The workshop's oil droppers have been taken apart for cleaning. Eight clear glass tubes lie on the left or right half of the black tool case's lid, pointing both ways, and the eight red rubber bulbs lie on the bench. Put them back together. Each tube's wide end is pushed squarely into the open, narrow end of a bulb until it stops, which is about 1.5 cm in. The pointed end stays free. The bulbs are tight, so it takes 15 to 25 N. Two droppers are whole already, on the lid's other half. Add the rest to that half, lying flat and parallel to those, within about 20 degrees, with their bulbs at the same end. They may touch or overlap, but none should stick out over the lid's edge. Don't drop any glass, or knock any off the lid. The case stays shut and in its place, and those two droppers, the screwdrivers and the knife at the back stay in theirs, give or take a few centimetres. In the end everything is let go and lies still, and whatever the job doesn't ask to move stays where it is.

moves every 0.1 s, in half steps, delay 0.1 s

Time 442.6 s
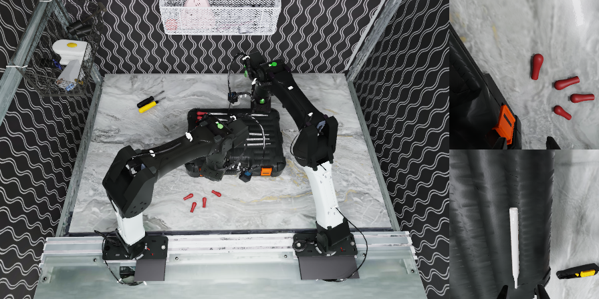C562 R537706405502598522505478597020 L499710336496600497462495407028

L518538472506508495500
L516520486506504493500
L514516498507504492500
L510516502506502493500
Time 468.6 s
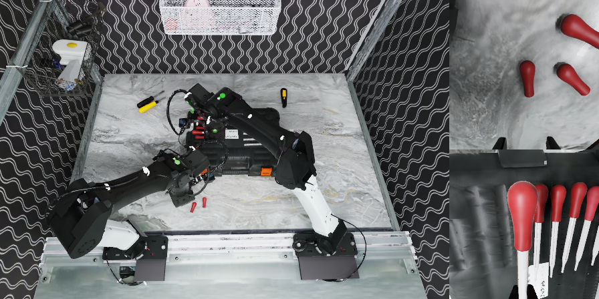C562 R497703376495596526504474596006 L469722326492599510541513410028

R520532468483496482496 L502494514506498499500
R522528467483496483496 L503496505
R520526468484496485496
R519526469484496485496
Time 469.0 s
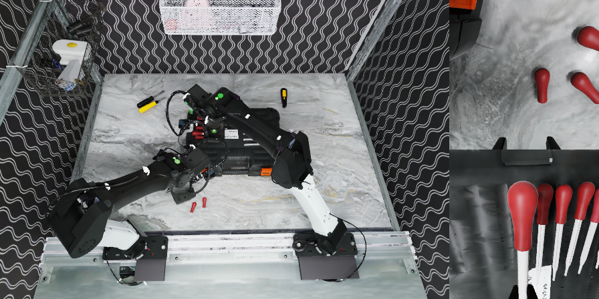C562 R497705376497597525504475597006 L470721329491599514542517411028

R519526469484496485496
R516524473485496487496
R513518476489496490496
R508508485493498494496
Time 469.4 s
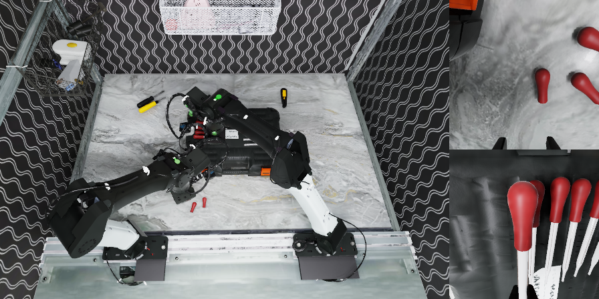C562 R498707374500598522502478597005 L470721329491599514542517411028

R503498492
R500498496
hold
hold
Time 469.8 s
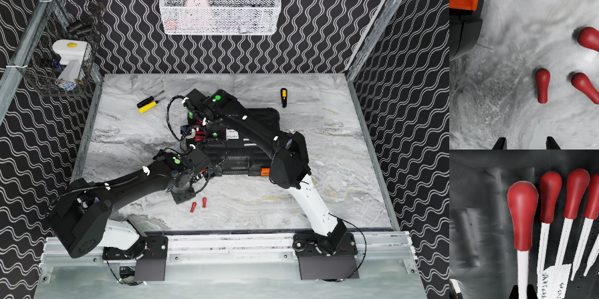C562 R499708372503598519501481598005 L470721329491599514542517411028

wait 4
R500508500
R499516498
R501524497
R497520499
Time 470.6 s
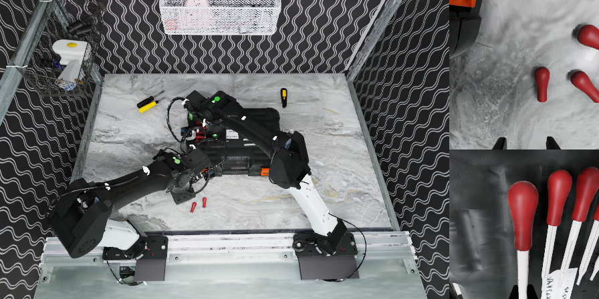C562 R500711371504598517500483598005 L469721328491599514542517411028

R495510504504500505496
R495502504505500506496
R495500509505500506496
R496502511505500506496
